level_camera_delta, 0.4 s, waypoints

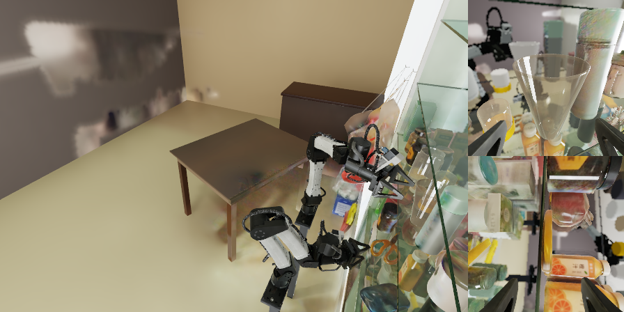R 512 881 667, 98 7 17, 7 -100 1, 63. L 545 544 648, 66 2 -75, -75 -2 -66, 92. Camera 1160, 0 54 84, 100 0 0

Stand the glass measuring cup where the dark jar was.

R498499507500496499499 L498512496506503501501
